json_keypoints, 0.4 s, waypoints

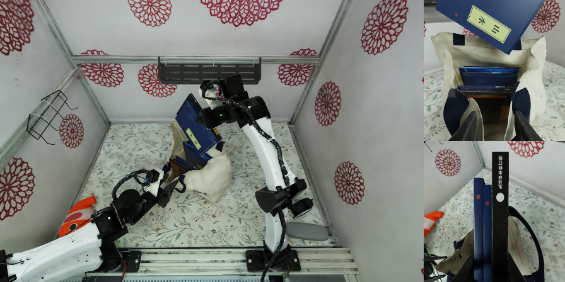R 395 -39 385, 45 65 -61, 68 -70 -24, 30. L 235 85 219, 81 -57 -17, -58 -82 -1, 44. Camera -127 -68 881, 64 -1 -77, -1 -100 0
{"right": {"points": [340.7, -116.9, 458.1, 378.1, -21.7, 390.6, 411.6, -56.2, 378.7]}, "left": {"points": [138.3, 153.3, 239.2, 216.6, 59.2, 218.5, 253.3, 111.1, 219.0]}}

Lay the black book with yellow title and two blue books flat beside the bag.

{"right": {"points": [310.6, -173.4, 501.4, 374.2, -93.6, 437.5, 389.4, -106.4, 439.8]}, "left": {"points": [138.3, 153.3, 239.2, 229.2, 77.0, 218.7, 240.8, 93.3, 218.9]}}
